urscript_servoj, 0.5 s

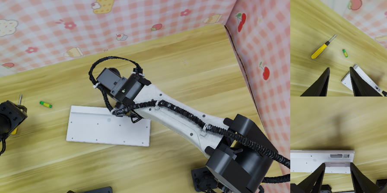R joints 43 109 78 -57 0 58, 258 11 66, 3 3 -100, -26 -96 -3, 60. L joints 29 84 58 -42 12 -7, 302 361 115, 41 -1 -91, 51 -83 24, 47. Camera 141 0 758, 22 -4 -98, -19 -98 0
servoj([0.7511, 1.8962, 1.3600, -1.0011, 0.0010, 1.0181]) # right
rq_move(93) # right
servoj([0.5125, 1.4728, 1.0137, -0.7395, 0.2104, -0.1215]) # left
rq_move(128) # left

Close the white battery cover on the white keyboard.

servoj([0.7553, 1.9437, 1.3111, -0.9421, 0.0032, 1.0222]) # right
rq_move(101) # right
rq_move(126) # left
